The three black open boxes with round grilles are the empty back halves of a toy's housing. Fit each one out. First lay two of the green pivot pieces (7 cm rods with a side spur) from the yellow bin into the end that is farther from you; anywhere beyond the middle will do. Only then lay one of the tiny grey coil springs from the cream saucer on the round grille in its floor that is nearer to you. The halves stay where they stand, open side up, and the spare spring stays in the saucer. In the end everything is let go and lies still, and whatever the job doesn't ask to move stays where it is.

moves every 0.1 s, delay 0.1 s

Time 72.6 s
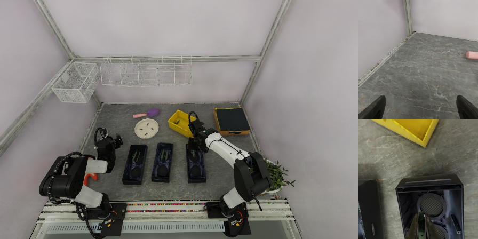C551 R518702352484594529598520491010 L391694370459531586590504542092

R497535513506499501500
R497527511505500502500
R497512509505500502500
R498503506505500502500
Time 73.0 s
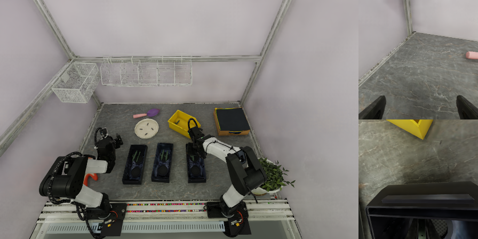C551 R517714353483594530598520493010 L391694370459531586590504542092

R499502503504500501500
R501503500
R502504498
R503503498
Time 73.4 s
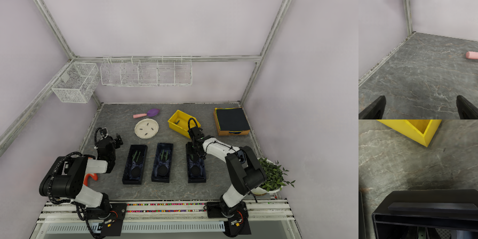C551 R516714355482593533597521494010 L391694370459531586590504542092

R502502498
hold
hold
R500494501500500500512
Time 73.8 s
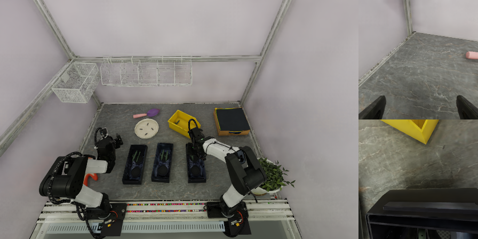C551 R516715354482593533598521494010 L391694370459531586590504542092

R498489502500500500512
R497479502501500501509
R496470501502500501500
R497464501503501502500
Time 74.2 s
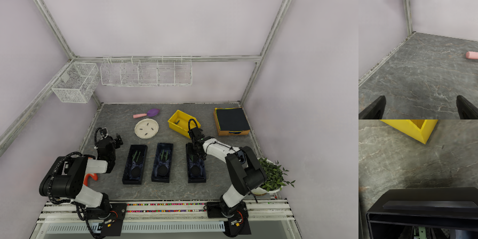C551 R516714354482593533598521494021 L391694370459531586590504542092

R498464499
R498466498501502500500
R497467497500503499500
R496466499500504499508
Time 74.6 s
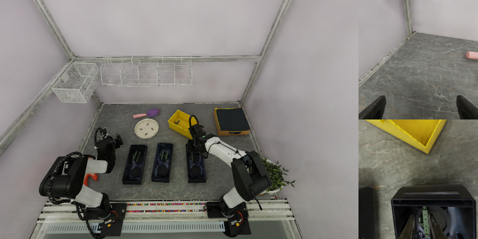C551 R516705355482591536597522494021 L391694370459531586590504542092

R497465500501505500508
R497471504500506499505
R497477506499507498500
R495478511499507498500
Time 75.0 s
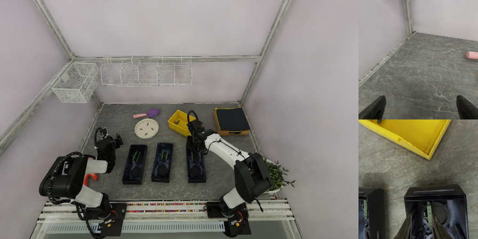C551 R515697357484591539597521491028 L391694370459531586590504542092

R495482515499507498500
R495485523499508498500
R496485530500509498500
R491486547501511499500
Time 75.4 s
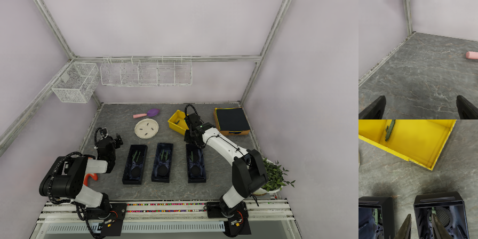C551 R513691364487590541597520486029 L391694370459531586590504542092

R488488561503513500500
R482496575505515501500
R480504582506516503500
R477516580506516504500
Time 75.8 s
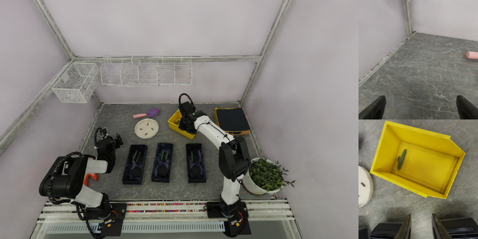C551 R506688385491588547595522478029 L391694370459531586590504542092

R474525577507517506500
R473529564507515506500
R473529555508514506500
R483529537506511505500
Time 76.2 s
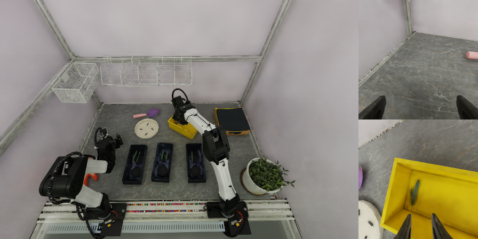C551 R498699408494585552590527466029 L391694370459531586590504542092

R493529525504508503500
R497517514503505502500
R498507510502503502500
R499502507502503502500
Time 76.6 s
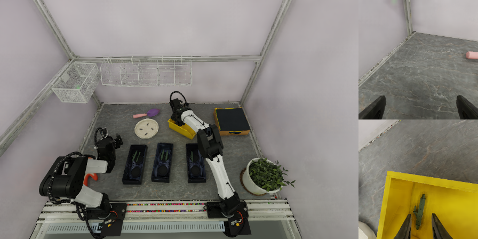C551 R495707415496584555588529462029 L391694370459531586590504542092

R499501505501503501500
R499502504
R500502504
R500501504
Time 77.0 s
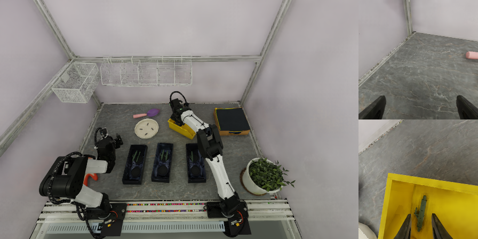C551 R495708416496583555587530461029 L391694370459531586590504542092

R499499503
R499498502
hold
hold
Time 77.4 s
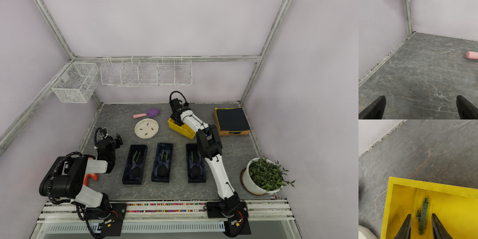C551 R495707417496582557586531460029 L391694370459531586590504542092

R501502498
R501503498
R501502498
R501502498
R501501499
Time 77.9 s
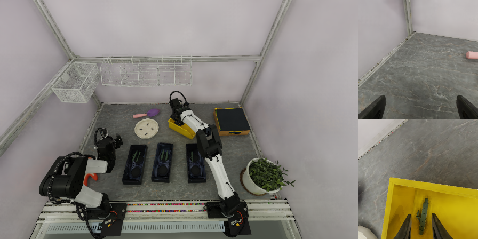C551 R495707417497583556586531460029 L391694370459531586590504542092

R500501499
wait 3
R502503502496496500500
R504505505492492501500
R501505505492490501500
R501504502492490501500
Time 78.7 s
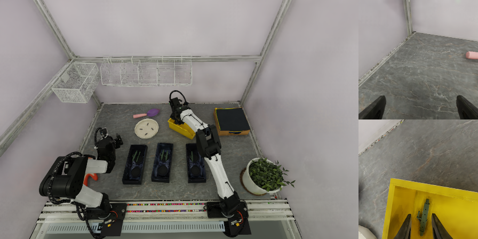C551 R494708419495584554587530461029 L391694370459531586590504542092

R500509496493492501500
R496511494495493501500
R496513493497495501500
R496515494498496501500
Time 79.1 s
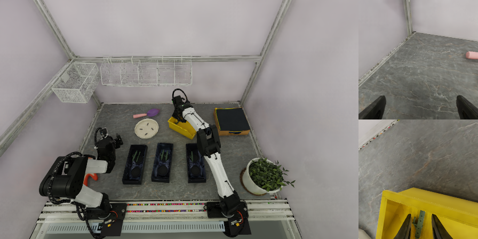C551 R497710420493586550589528463029 L391694370459531586590504542092

R494513497499497501500
R489504502503498502500
R489499504504498503500
R490500503503498503500
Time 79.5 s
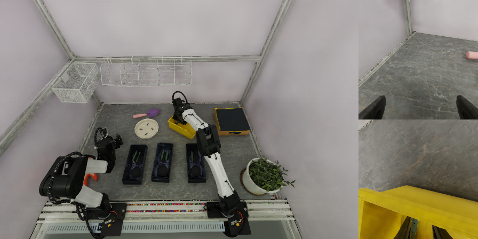C551 R497714418494588548589527463029 L391694370459531586590504542092

R491501500501498502500
R491499500501498502500
R491499499501498502500
R491499499501498502500
R492506499
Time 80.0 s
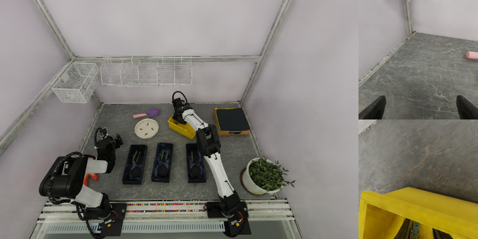C551 R497714419493587549589528463029 L391694370459531586590504542092

R494512499
R497515498
R499512498
R499510498
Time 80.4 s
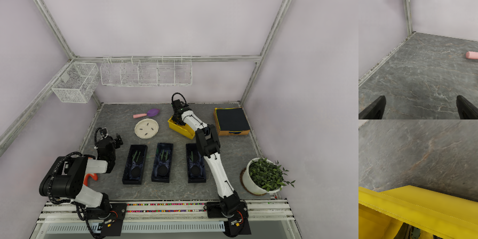C551 R495716419492586550589529464029 L391694370459531586590504542092

R501511495
R502512491497499499487
R503514489496499499487
R503514488495499499492
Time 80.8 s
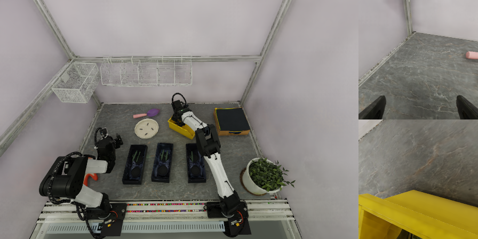C551 R494717421491584554588532465020 L391694370459531586590504542092

R503513487494499499500
R503514486494498498491
R504515486494498498491
R504515486494499498500
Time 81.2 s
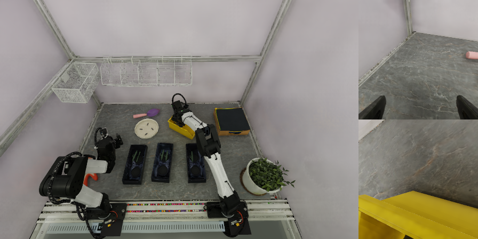C551 R495717421491583555588532466012 L391694370459531586590504542092

R504515485493498498500
R502507488493498498500
R501498491493498498490
R501498491493498498490
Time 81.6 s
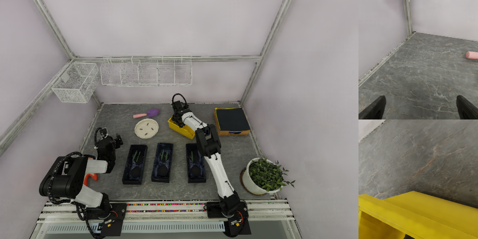C551 R494717421491583554588532466012 L391694370459531586590504542092

R501499494494499498490
R501501494496499499490
R501503495497499499490
R501502495497499499490
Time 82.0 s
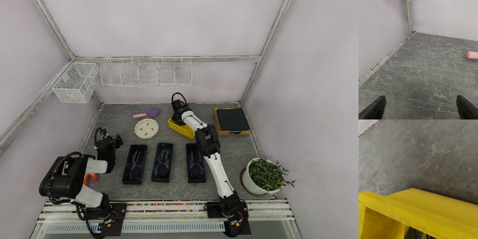C551 R495716420491585552589530465012 L391694370459531586590504542092

R501502496
R500501497
hold
hold
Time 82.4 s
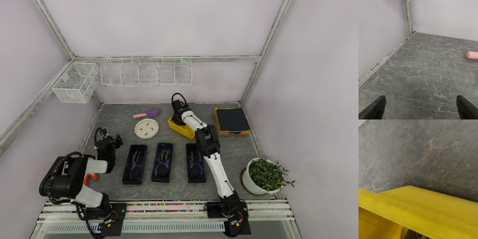C551 R495717419492587549589529464012 L391694370459531586590504542092

hold
hold
hold
hold
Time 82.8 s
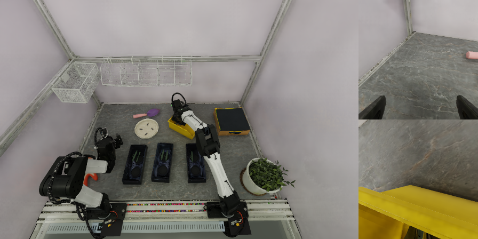C551 R495717419492587549589529465012 L391694370459531586590504542092

hold
R500493501501500501490
R500486502
R501472501502499501490
R503458500503499502490
R517452489499495501490
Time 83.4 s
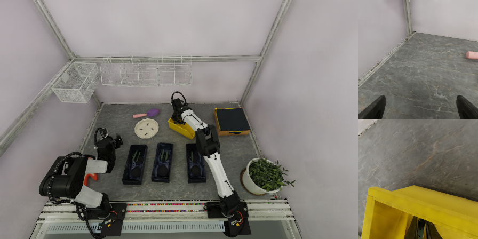C551 R494714419491586550589529466012 L391694370459531586590504542092

R530443479496492502490
R540428466496488501490
R549421456497487500490
R546431440498488496490
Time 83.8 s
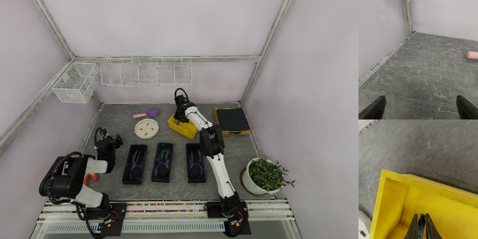C551 R500703412487589543592527472012 L391694370459531586590504542092

R536446427498488492490
R528466418499490488490
R522478417501492487490
R520489416503495485490
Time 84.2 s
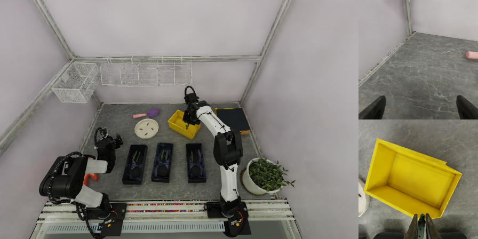C551 R513689390489592538596519481012 L391694370459531586590504542092

R522495419506498485490
R522505430508500484504
R523513440510502483500
R521532463509503483500
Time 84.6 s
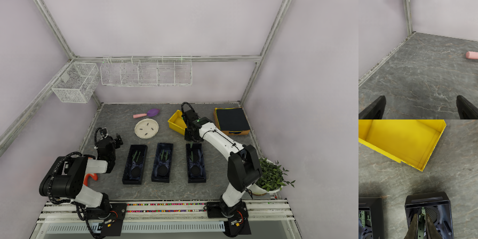C551 R517691361501593537599503490011 L391694370459531586590504542092

R520547480508504483490
R517549498507504487504
R513545507508503491500
R508532511507503497500
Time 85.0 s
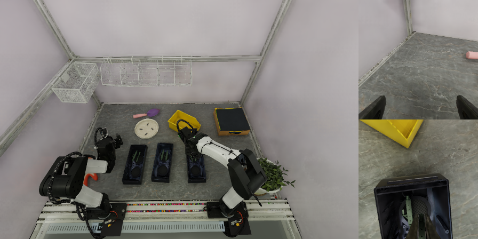C551 R522706351515591538599487492010 L391694370459531586590504542092

R505521511507503500500
R504509510506503501500
R506504507505503500500
R508503503503503498500
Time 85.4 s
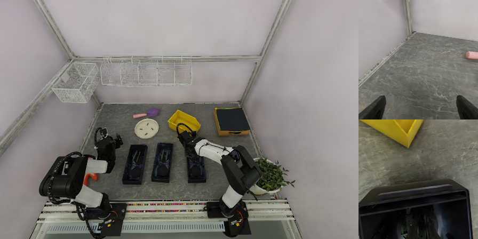C551 R521713353514590542599488491010 L391694370459531586590504542092

R509504500502502497500
R510504498501502497500
R511504498501503497500
R510504498501502497500
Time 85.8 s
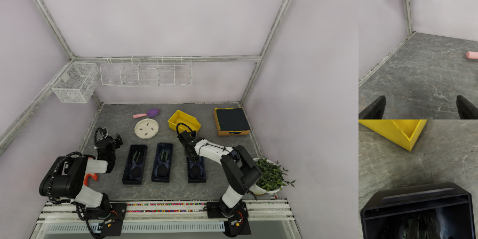C551 R521713354514589543599489491009 L391694370459531586590504542092

R509502498500502497500
R507501498
R505501497
R504501497
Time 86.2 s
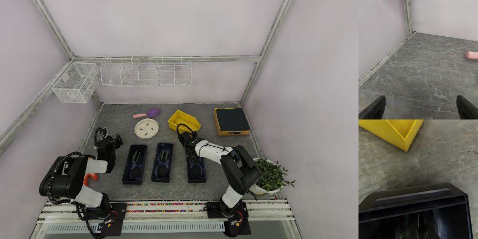C551 R522714354516588544599487490009 L391694370459531586590504542092

R504501497
R503501497
R503501497
R502501497
R502501497
R501501497
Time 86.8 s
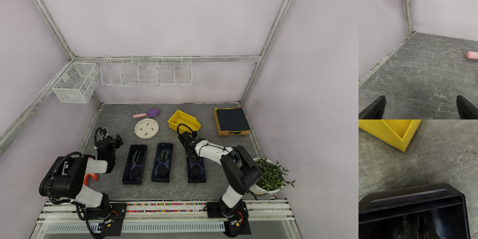C551 R523714354517588544599487489009 L391694370459531586590504542092

R500500498
R497497501
R494495505503500503500
R493495506503500503500
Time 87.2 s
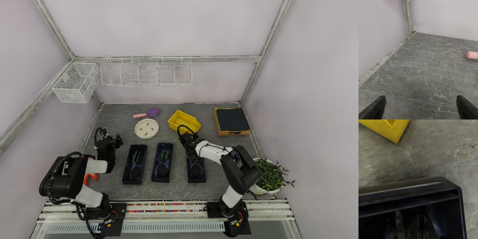C551 R525715352519589541598484489009 L391694370459531586590504542092

R494495506503500503500
R492489515505499503500
R490483523507499503500
R491484521506499503500
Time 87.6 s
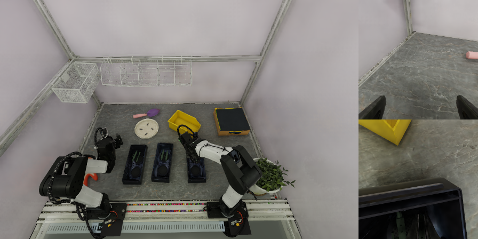C551 R524714353518589542598485488009 L391694370459531586590504542092

R494489516505499502500
R498495507502498500514 L501488501500501500460
R500496503501498499513 L502476503501502499460
R498483498501499500508 L511474506495510497460
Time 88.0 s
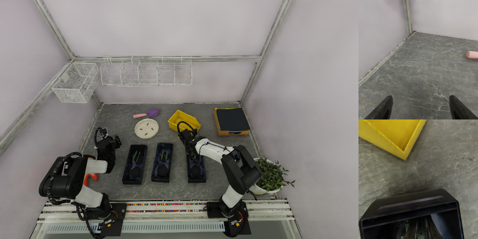C551 R522711357516587546599488488017 L391694370459531586591504542063

R497470494502499501500 L519478511489517496475
R503456492502501501500 L530501512476526495485
R510447492502502501500 L539525511465533494500
R524450492501502501500 L547536508459538496500
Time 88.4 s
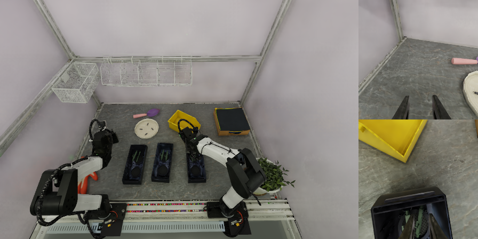C551 R523703357515587547599490487021 L395684375472537589596503529029

R538456492498502500500 L551538505458541497500
R559469490497502501540 L555537501458543501500
R571477490496501501540 L556534498459543503500
R574481491498498503540 L555531496460543506500
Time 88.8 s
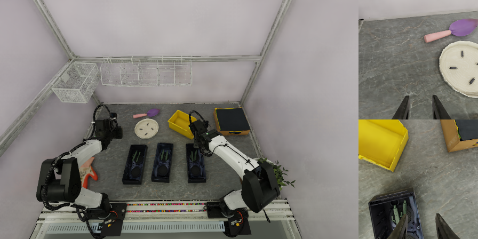C551 R536688356516586549598494479050 L407689383502567575599506491029

R572486493499496504532 L555529493461543509500
R561486497500493504523 L551529490462542513500
R552484501501491504507 L545529486463541517500
R536495502499490503500 L538527482467536517500
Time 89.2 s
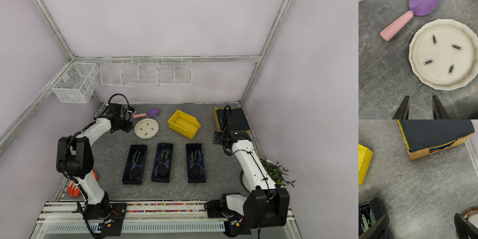C551 R564682355518586548595497470091 L423694392518587546587507451029

R526501504499490503500 L530525478470532518500
R510503505499490503500 L516524475477523514500
R500503507500491502500 L506522476482515511500
R494501508501492502500 L497517476486508507500
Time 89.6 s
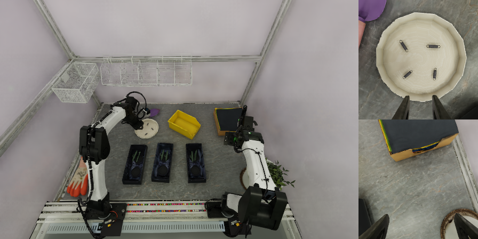C551 R575682353516587547596498471091 L435700393515596522567506426029

R494499508501494502500 L496510482490505505500
R495499508501495502500 L496506487493503503500
R495499507501495501500 L497504489494502502500
R496498507502497501500 L497504490494501502500
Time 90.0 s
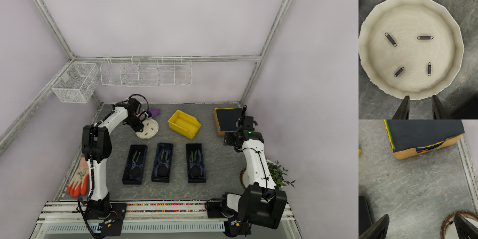C551 R574683354513588546597499475091 L435703391513598516564504423029

R498496505502498500500 L498503490494500502500
R500496505 L498504492495500502500
R500497503 L498504493496500501500
L499503495
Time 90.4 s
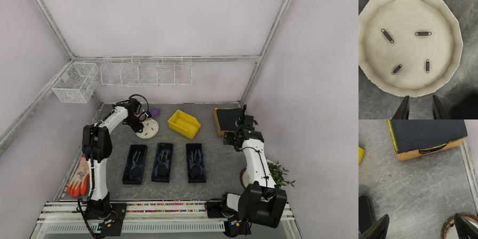C551 R574682355511587548597500478091 L434703389511599512563502423029

L500501498
hold
hold
hold
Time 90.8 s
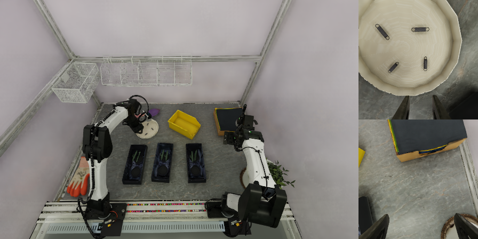C551 R574682355511587548597500478091 L434704388511599510563501422029

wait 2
L507505506501498499500
L514511510502497499500
L520517513502496499500
L524519513502496499500
L518520508501497500500
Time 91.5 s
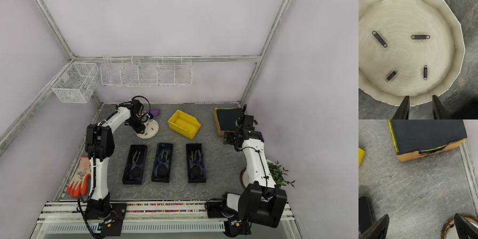C551 R574682355511587548597500478091 L437708390511599510564501423029

L511521503501497500500
L504515502
L501512501501499500500
L500509500
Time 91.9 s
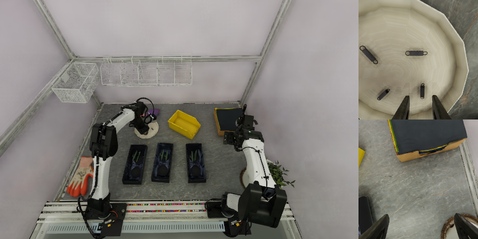C551 R574682355511587548597500478091 L441712391511599511565501424029

L500508499
L500508497
L500507497
L500507497
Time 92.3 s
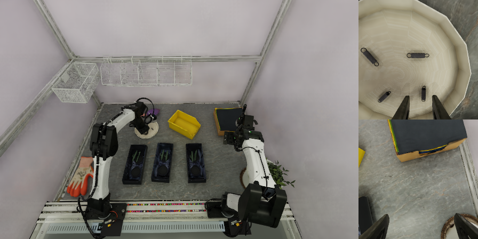C551 R574682355511587548597500478091 L441713392511599512565502424029

L500507497
L499506497
L500504497
L500502499
hold
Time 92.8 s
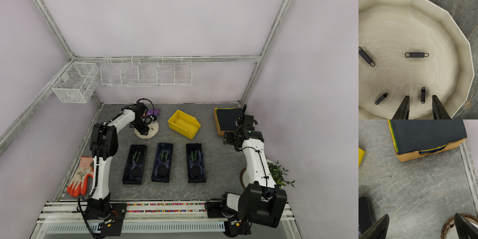C551 R574682355511587548597500477091 L441714391511599511565501424029

hold
hold
L500503498500500500491
L499505498501500500491
L499504498501500500474
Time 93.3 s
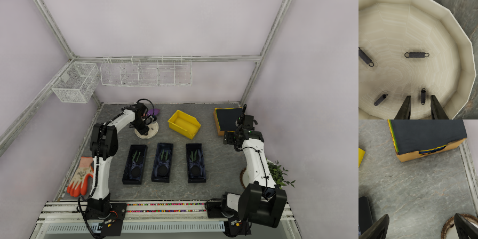C551 R574682355511587548597500477091 L440715391511599511565501424023

L500500500502500500479
L500500497500500499493
L500500496
L501490498
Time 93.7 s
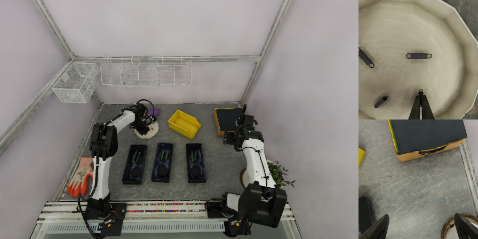C551 R574682355511587548597500477091 L440716392511599513565503424003

L503480500
L503466498500499499498
L503454498502498499498
L500451478500492499498
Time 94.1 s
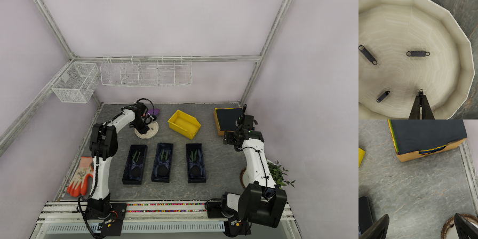C551 R574682355511587548597500477091 L440713392510599512565502424003

L497446460499486499498
L494438440501477499498
L493437429502471499498
L492451422503466498498
